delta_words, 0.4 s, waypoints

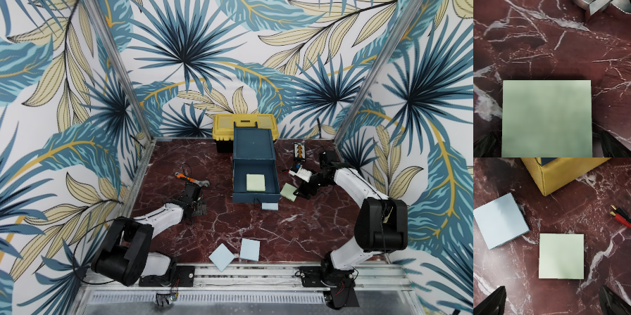R 304 773 473, -42 87 26, 51 -1 86, 84. L -185 861 404, -5 88 46, 99 0 12, 93. Camera 877, 2 77 64, 100 -2 0

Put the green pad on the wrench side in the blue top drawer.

R right 12 down 31 away 3 tipnear 2 cw 2 tipright 1 close 2 L right 0 tipaway 0 open 1
